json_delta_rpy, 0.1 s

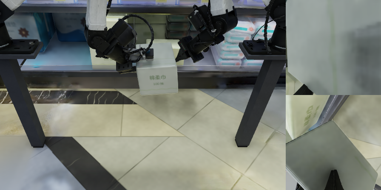R 215 -147 -160, 29 56 -78, -62 -50 -60, 0. L 199 23 -166, 56 -46 -69, -78 -1 -63, 60. Camera -631 9 361, 77 -2 -64, -1 -100 1

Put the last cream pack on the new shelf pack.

{"right": {"position": {"x": 4.2, "y": -9.1, "z": 18.9}, "rotation": {"roll": 0.6, "pitch": -0.6, "yaw": -1.7}}, "left": {"position": {"x": 5.9, "y": -6.9, "z": 20.0}, "rotation": {"roll": 0.4, "pitch": -0.4, "yaw": -0.5}}}
